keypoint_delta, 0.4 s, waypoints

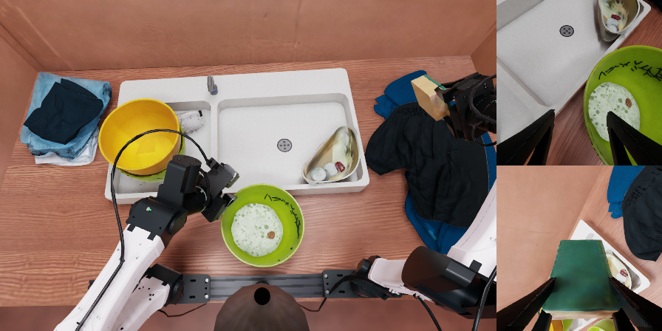R 374 518 347, -18 68 71, 50 69 -53, 55. L -81 709 218, 51 77 40, 68 -7 -73, 51. Camera 887, -3 93 38, 100 4 0

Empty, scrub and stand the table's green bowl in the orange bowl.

R500500500521529479481473521 L509505493502499499495498505
